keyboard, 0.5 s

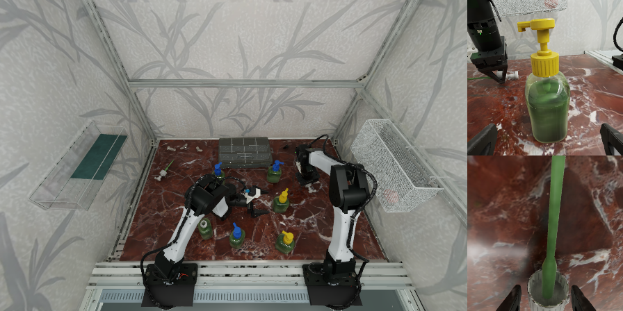R 374 861 517, 29 96 3, 93 -29 20, 43. L 146 826 398, 100 0 -7, -7 4 -100, 92. Camera 886, -1 77 64, 100 1 0

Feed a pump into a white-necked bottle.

R> a8 r36 s6 k1 q1 j1 x1 L> d4 r3 s1 k2 q3 j6
